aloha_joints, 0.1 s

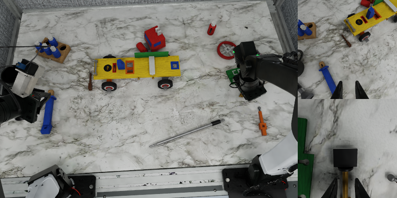R joints 3 100 55 -40 22 72, 303 -352 19, 9 -38 -92, -94 -34 5, 26. L joints 25 56 56 -62 32 46, 239 314 212, 58 -33 -75, -50 -87 0, 19. Camera -24 27 790, 38 -1 -93, -5 -100 -1
[0.429, 0.985, 0.985, -1.081, 0.567, 0.804, 0.21, 0.050, 1.749, 0.957, -0.696, 0.386, 1.252, 0.29]

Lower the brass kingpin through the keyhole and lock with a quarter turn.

[0.429, 0.985, 0.985, -1.081, 0.567, 0.804, 0.22, 0.037, 1.750, 0.956, -0.686, 0.362, 1.234, 0.30]
